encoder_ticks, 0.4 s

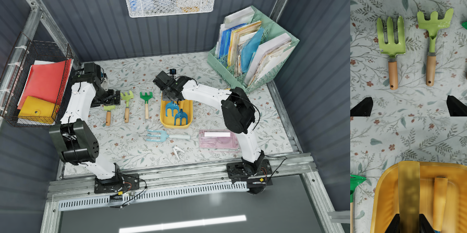R joints 46 120 98 -43 21 47, 387 13 98, 53 3 -85, -7 -99 -8, 19. L joints 3 95 81 -63 0 3, 347 319 140, 23 0 -97, -1 -100 0, 90. Camera -163 38 922, 46 -3 -89, -10 -99 -2
2574,3413,3164,1554,2290,2578,19,2080,3126,2966,1330,2045,2085,90

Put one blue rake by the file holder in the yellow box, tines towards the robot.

2587,3418,3096,1632,2302,2593,0,2080,3126,2966,1330,2045,2085,90
